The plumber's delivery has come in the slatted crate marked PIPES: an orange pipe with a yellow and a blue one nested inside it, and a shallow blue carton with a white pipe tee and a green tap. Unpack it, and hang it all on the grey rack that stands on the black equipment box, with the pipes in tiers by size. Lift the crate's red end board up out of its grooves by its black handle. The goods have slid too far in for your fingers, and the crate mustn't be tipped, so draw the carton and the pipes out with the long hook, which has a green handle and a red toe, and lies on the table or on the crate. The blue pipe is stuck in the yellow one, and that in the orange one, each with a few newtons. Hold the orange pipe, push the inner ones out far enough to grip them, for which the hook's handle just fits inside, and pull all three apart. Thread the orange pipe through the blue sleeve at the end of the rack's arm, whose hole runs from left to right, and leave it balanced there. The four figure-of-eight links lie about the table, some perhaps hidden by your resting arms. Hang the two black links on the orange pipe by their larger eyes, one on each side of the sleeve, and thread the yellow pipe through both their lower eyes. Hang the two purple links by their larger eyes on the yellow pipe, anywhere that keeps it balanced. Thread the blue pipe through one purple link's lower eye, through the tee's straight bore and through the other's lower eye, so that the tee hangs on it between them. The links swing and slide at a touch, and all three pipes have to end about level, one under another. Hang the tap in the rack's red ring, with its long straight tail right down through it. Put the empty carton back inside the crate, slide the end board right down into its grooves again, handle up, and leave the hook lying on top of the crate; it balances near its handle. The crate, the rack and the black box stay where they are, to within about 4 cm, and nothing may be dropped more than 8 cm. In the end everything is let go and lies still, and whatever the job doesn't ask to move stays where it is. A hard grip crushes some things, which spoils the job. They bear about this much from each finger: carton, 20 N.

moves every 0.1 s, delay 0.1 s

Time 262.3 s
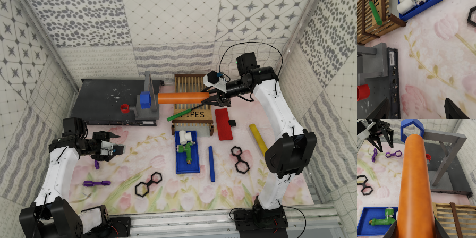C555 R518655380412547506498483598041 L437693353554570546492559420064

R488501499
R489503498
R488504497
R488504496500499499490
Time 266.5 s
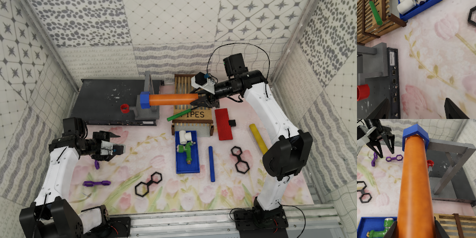C555 R509655378412547505496482598041 L437693353554570547492559420064

hold
R498500502
R495500504
R489499505
R484499506
R477500506500500500490
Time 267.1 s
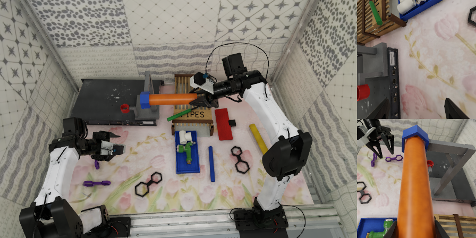C555 R507655378412548505496482598041 L437693353554570547492559420064

R473500506
R471501506
R471501506
R471502506
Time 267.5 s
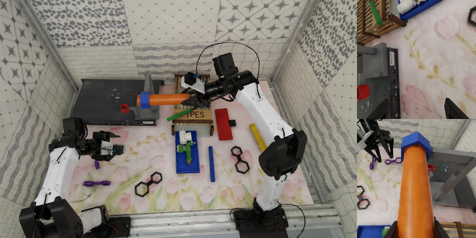C555 R498655378412548505496482598041 L437693353554570547492559420064

R472502506
R479502506
R481502505
R483502504
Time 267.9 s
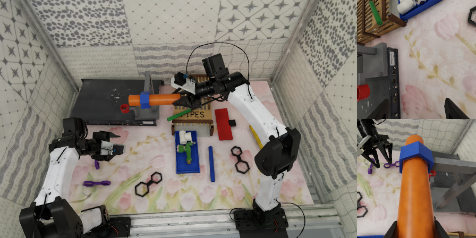C555 R492655378412548505496482598041 L437693353554570547492559420064

R483502504
R485503504
R489503504
R489503504501499500490
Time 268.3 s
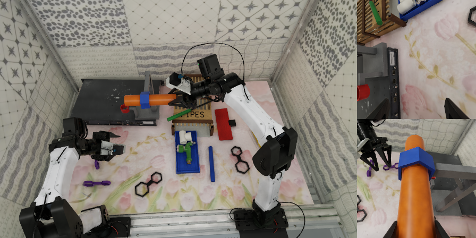C555 R488655378412548505497482598041 L437693353554570547492559420064

R488503504
R487503503
R487503503500498500490
R490503503
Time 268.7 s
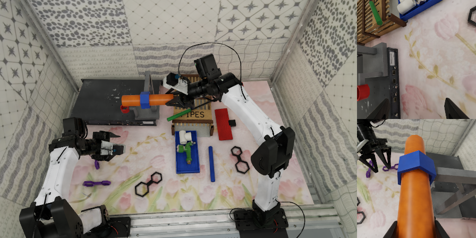C555 R485655378413548505496482598041 L437693353554570547492559420064

R492503502
R496503502
R498503502
R497503502
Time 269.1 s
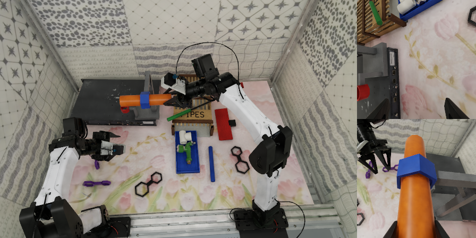C555 R484655378412548505495481598041 L437693353554570547492559420064

R497503502
R498503501
R499503501
R500503501
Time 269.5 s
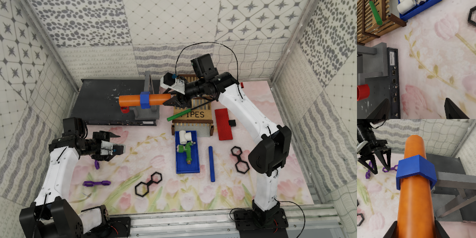C555 R483655378412548504495482598041 L437693353554570547492559420064

R500502501
R500502501
hold
R501502501
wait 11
R500501500500500500521
R500502500500500500521
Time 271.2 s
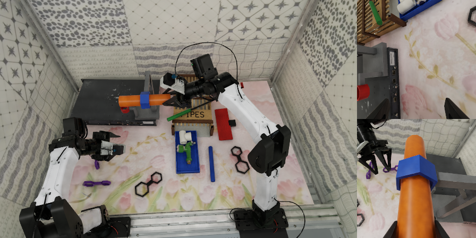C555 R483655378412548504494482598042 L437693353554570547492559420064

R500501500500500500520
R501503500
R501504500
R501503500
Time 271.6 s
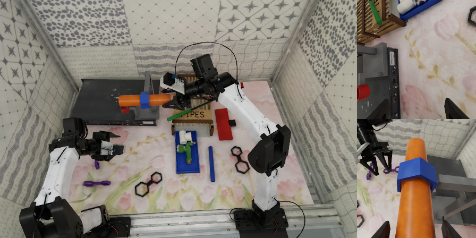C555 R483655378412547503493482598061 L437693353554570547492559420064

hold
hold
hold
hold
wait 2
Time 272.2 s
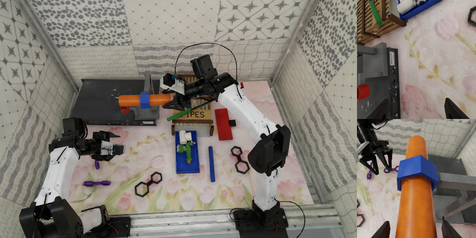C555 R483655378412547503494482598061 L437693353554570547492559420064

hold
hold
hold
hold
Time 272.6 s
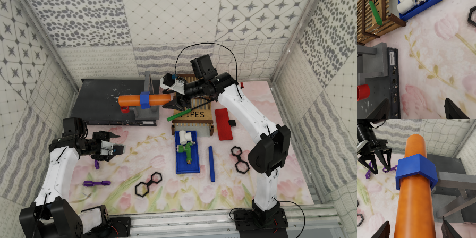C555 R483656378412548504494482598061 L437693353554570547492559420064

hold
R510499497 L512507500493493503500
R518500494500498500500 L523514499487485505500
R531501492 L546521494481484507495
R542498492500497500500 L557526489479483508495
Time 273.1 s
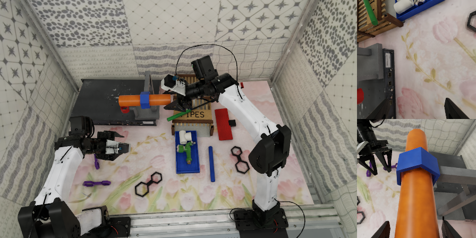C555 R487658378413550504494483598061 L446695353550576541493551414062

R553505487499499494500 L563529486477484509494
R557515481497499489500 L563532486476484509500
R560531473495501482500 L563530489479483511500
R563542472493502477500 L564524491483484512500
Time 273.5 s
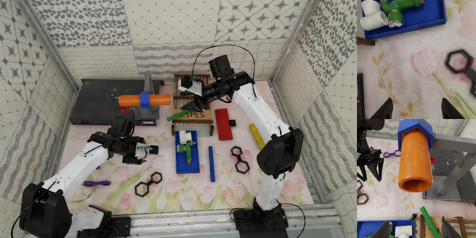C555 R502661378417556506496484599061 L467704346541588523493529405057

R565548472492504474500 L563523492488486516500
R566549475493504473500 L560524491489488520500
R566549475493505473500 L546520513492490522500
R565547475493505473500 L533515535494492524500
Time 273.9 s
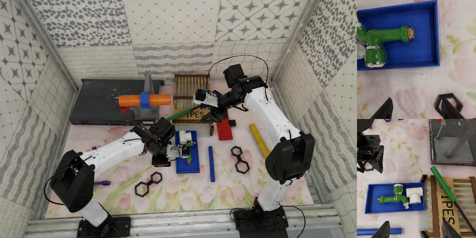C555 R522675373433574506499491600061 L491712344526596511495513401057

R564546475493505475500 L518508554498492518500
R562544476492505476500 L509504556501493513500
R555540477492505479500 L495503532500495510500
R546534479493504482500 L491502511499498508500
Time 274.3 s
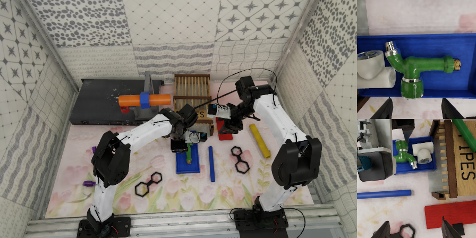C555 R543691366456590503506499600061 L502714365513598513502513401057

R529520484496502488500 L490504495497500507500
R516508491498500493500 L492505493497501505500
R507500496500499497500 L496504496498501504500
R504498497 L497504497499501503500
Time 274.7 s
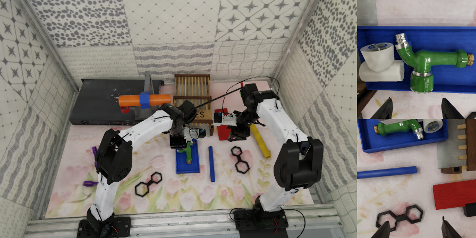C555 R549697364465594501508502600061 L500714365509599511503511401057

R503498497 L498504498
R502498497 L499504498
R502498497 L500503498
R501498497 L500503498
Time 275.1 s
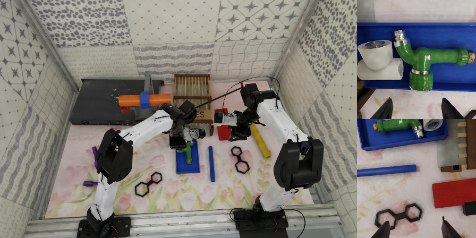C555 R550697364466594501507501600061 L499715364507599510503510401057

R501498497 L501502498
R500499497
hold
hold
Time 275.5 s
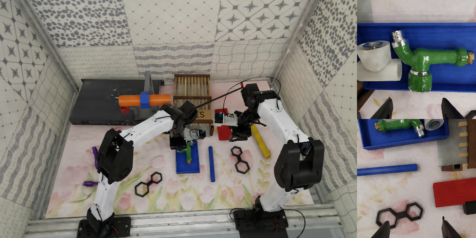C555 R550696363466594500507502600061 L500715364507599510502510401057

hold
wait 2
L501506500500499501491
L502512500500497503491
L504517501500497503491
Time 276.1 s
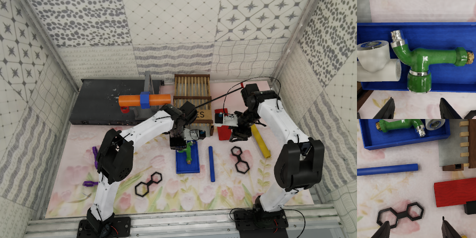C555 R550696363466594500507502600061 L500716364506599510502510401048

L504520501500497503500
L503514502
L502511502
L502509503
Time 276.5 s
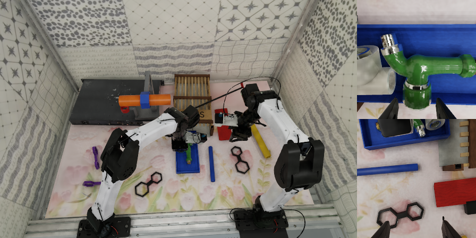C555 R550696363466594500507502600061 L500721363503600509502509400044

L502508502
L501508502
L501509501
L500510501
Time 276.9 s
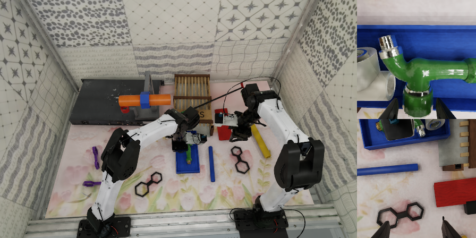C555 R550696363466594500507502600061 L500724364503599510502510401044

L500510501499499500500
L500511501
L501508501
L500505501
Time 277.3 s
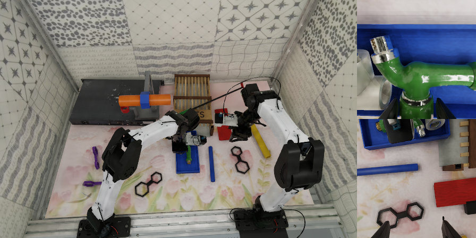C555 R550696363466594500507502600061 L500727364503600509502509400044

L500502501
hold
hold
hold
L500501501500499500460
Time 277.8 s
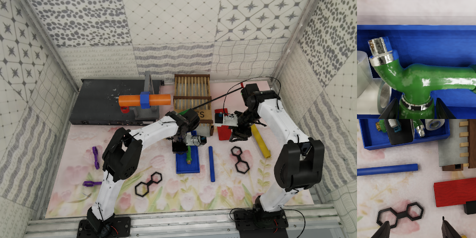C555 R550696363466594500507502600061 L500727364503600509502509400044

L500501500500499500460
L500501500500499500464
L500501500500499500464
L500501500500499500464
hold
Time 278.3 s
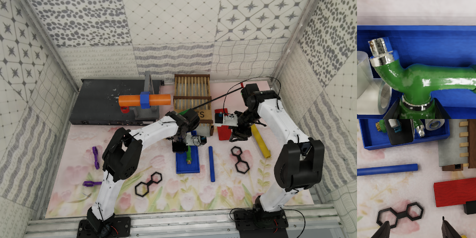C555 R550696363466594500507502600061 L501727364503599510503510400037

hold
hold
hold
L498498497499500501490
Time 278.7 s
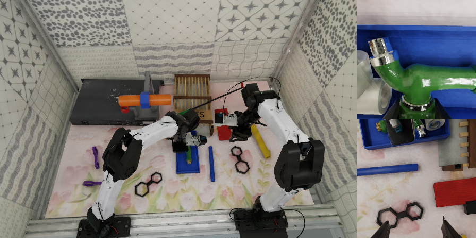C555 R550696363466594500507502600061 L501727364503599510503509401037

L496495493
L495486490498500502490
L493476486497500503490
L494465486498500502490
L495453485
L502441486502500496490
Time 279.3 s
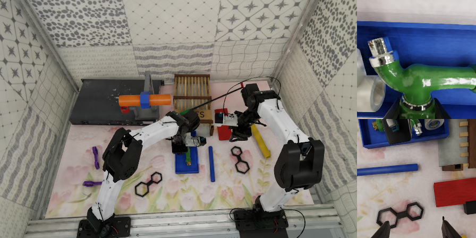C555 R550696363466594500507502600061 L499726360499600505504505400037

L508430487506499490490
L511429472511501475490
L513432458514503463490
L493437478518507457490
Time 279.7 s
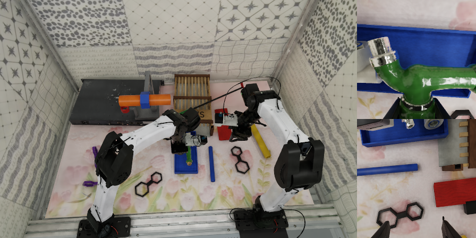C555 R550696363466594500507502600061 L499715354507599510505509401037

L484435515523510453490
L477435554531511453490
L469436569538511457490
L470434566544515463490
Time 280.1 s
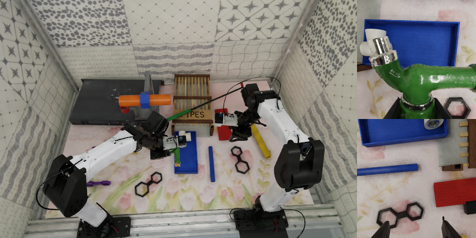C555 R550696363466594500507502600061 L485703354541588525511523403037

L472430561549517466490
R501500504502501499500 L470425561554518471490
R501500508503502499500 L467422560558518476490
R486506519509502497500 L465421557562518483490
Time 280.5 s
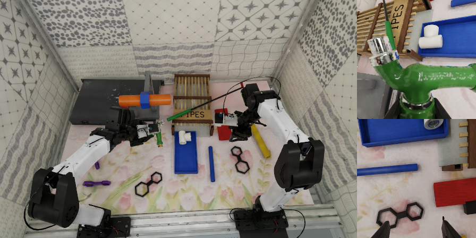C555 R550696363466594501507501600061 L465693374563557553519555418037

R471512528514502495500 L464423554564517489490
R450521531518498492500 L462433551562516496490
R438530531519497490500 L459440549560514502490
R434536529519496489500 L456442549559512507490
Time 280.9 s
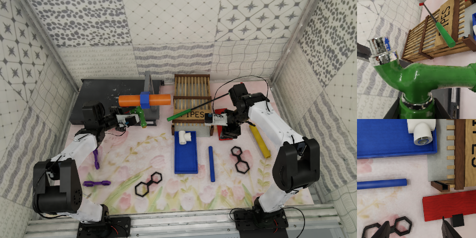C555 R538698368468594511502489599061 L450684390569528566519582446037

R434541529517496489500 L455437552559510511490
R444543525514497489500 L460437547554508512490
R453540522512498490500 L465442540548506512490
R475526519510501492500 L482452520536506510490
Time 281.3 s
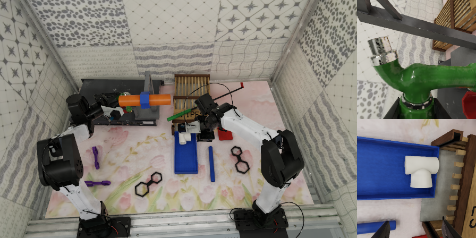C555 R513710371474594521488475596061 L432677408571502570510599487037

R490514517508503495500 L494461507525505507490
R500505516506504497500 L502467497518504505490
R502504513504504498500 L502470498514503504490
R502505511503503498500 L501473499512502504490
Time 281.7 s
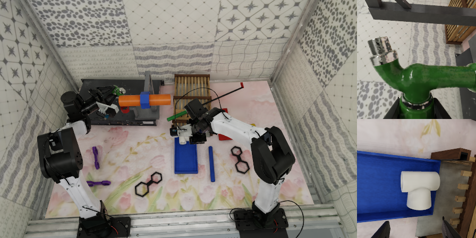C555 R510713372476594526486471595061 L430674410573496568506600499037

R502506509503503498500 L500475500510501503490
R502507507502502498500 L500478500509500503490
R502506504 L500484500506500502490
R502504501 L500489499504500501490
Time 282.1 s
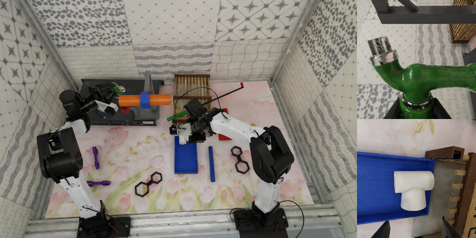C555 R510713374477593528488468594061 L430671410574494567504600505037

R501503500 L500491499
R501502499 L500493499
R501502498 L500495499
R501502498 L500495499
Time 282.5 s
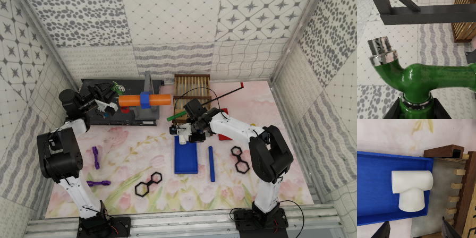C555 R510714375478593529488468594061 L430669410575493566503600508037

R501502498 L500495499
R501502498 L500496499
R501502498
R501502498
R501502498
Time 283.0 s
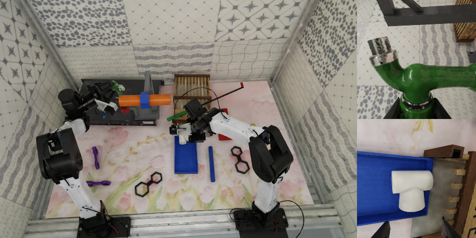C555 R510714375478593529488468594061 L430668410575492566503600509037

R501502498
R501502498
hold
hold
hold
